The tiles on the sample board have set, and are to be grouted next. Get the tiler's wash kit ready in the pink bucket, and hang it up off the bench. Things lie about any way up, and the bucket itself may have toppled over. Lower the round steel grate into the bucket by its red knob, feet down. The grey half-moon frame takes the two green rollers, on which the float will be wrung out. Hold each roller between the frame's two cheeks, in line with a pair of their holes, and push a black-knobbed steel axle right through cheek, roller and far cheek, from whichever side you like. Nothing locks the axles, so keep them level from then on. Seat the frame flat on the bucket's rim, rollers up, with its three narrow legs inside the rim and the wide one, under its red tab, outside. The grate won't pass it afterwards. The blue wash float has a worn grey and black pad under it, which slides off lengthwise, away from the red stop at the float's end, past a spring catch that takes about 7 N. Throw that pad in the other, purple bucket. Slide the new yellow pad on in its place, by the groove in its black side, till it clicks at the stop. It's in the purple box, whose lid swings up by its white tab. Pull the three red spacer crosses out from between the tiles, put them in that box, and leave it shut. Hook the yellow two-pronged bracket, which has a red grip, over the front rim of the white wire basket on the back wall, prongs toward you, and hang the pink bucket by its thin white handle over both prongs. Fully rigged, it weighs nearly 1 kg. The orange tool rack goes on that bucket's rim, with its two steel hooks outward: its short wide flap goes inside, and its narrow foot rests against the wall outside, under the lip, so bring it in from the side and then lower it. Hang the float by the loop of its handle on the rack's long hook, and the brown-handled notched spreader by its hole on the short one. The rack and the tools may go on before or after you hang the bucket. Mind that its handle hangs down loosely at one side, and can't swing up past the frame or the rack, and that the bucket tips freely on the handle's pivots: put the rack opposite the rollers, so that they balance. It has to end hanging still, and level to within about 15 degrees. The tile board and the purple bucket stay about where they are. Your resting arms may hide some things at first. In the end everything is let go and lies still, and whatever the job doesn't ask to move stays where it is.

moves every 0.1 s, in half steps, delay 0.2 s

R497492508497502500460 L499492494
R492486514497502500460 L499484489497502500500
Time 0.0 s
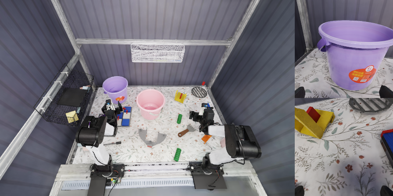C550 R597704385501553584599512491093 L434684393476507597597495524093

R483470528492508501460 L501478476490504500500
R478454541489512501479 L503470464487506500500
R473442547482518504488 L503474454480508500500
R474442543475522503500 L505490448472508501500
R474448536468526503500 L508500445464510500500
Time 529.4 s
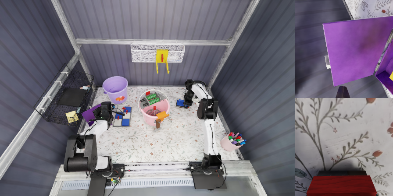C550 R586718414499600499479498402056 L407684371427544553528589464000

R497502500
R497502500
R496502499
R494502501
R494502501
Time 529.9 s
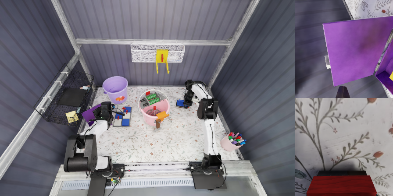C550 R586718414499600499479498402056 L407684371427544553528589464000

R496502502
R494504501
R496502499
R497502500
R497502500
R494502501
R494502501
R494502501
R497502500502500501514
R497502500502500501514
R497502500502500501513
R496492502
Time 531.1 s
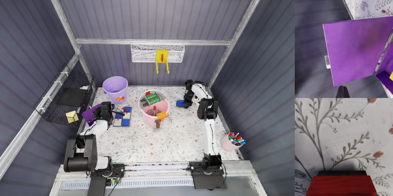C550 R585719413498600498479498402068 L407684371427544553528589464000

R498490503
R497490500
R497488500
R498488499
R498488499
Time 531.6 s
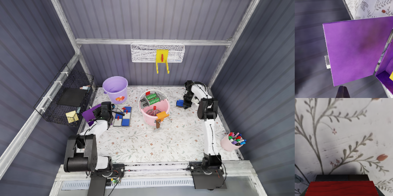C550 R585720414498600499479499402068 L407684371427544553528589464000

R498488499
R498486499
R498486499
R498486499
R498486499
R498486499
R500486500
R500486500
R500486500
R498486499
R499478502
R500472503
R500452503
R500438503504500498500
R500428497504500498500
R501424493504500498500
R502416494506496499474
R505412497509490502474
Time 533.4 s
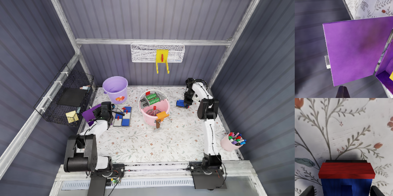C550 R585713415498600501479501402068 L407684371427544553528589464000

R507420495511476506487
R505430494511464509500
R507436495514454511500
R511442496516448512500
R512450497516444512500
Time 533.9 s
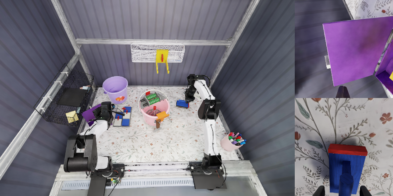C550 R584702415493600505491505400043 L407684371427544553528589464000

R510450503519442515500
R506454505520440513500
R506454502522440514500
R506454499523440513500
R506452499524440511500
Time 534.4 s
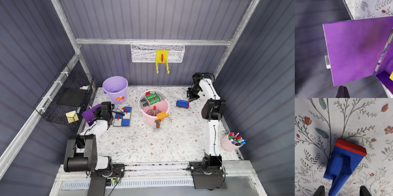C550 R587697414483598507521511403043 L407684371427544553528589464000

R506454499526440513500
R506458499527440511500
R507460498527440511500
R507460498529442512500
R506460499530442511500
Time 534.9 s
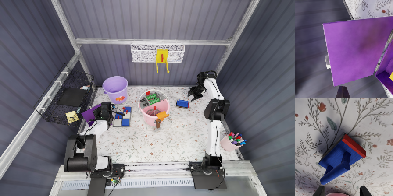C550 R589694413473596509547521414043 L407684371427544553528589464000

R504460498531442512500
R504460498531440512500
R504462498533440513500
R504464498534442512500
R504468501536444513500
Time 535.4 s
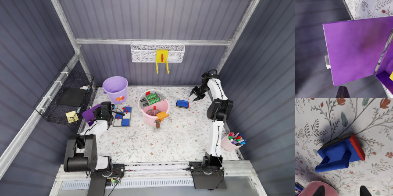C550 R591693412464593510569534436043 L407684371427544553528589464000

R502470501537444511500
R501470498537444511500
R500472497537444511500
R500472497539444512500
R500476497539446512500
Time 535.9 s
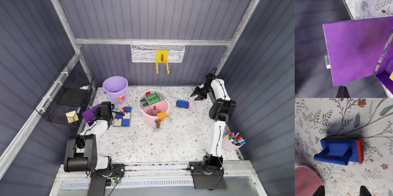C550 R593691412455588512582547467043 L407684371427544553528589464000

R501478498540446514500
R500482497540448514500
R500486497540448514500
R497490498540448514500
R496490499542450515500
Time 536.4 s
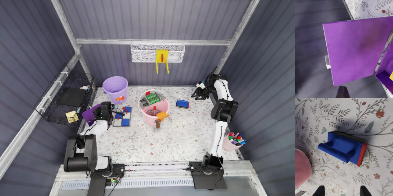C550 R595689411446583514584554502043 L407684371427544553528589464000

R496496499542450515500
R496502499540452516500
R496506499540454516500
R496512499539454515500
R493516499540456516500
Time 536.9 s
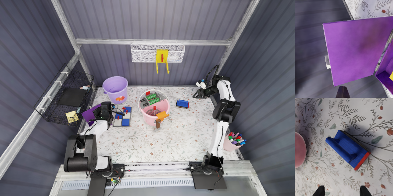C550 R596687411437576517575552541043 L407684371427544553528589464000

R493514499540456516500
R493512499543458516500
R493512502546458516500
R493512502546460516500
R492514504546460516500
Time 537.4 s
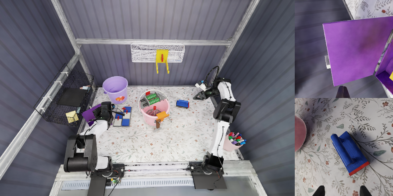C550 R596689410430569516559543569043 L407684371427544553528589464000

R493518502546462516500
R492516501548464517500
R492512501548466517500
R490514503548468517500
R491516505544472515500
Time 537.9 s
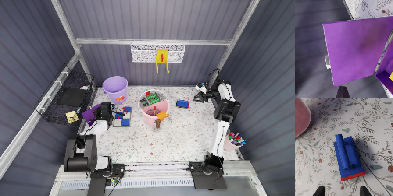C550 R596692410423562517539524589043 L407684371427544553528589464000

R489518504542474515500
R479510507536478513500
R473504509534482512500
R464504510524488511500
R464504510517494511500
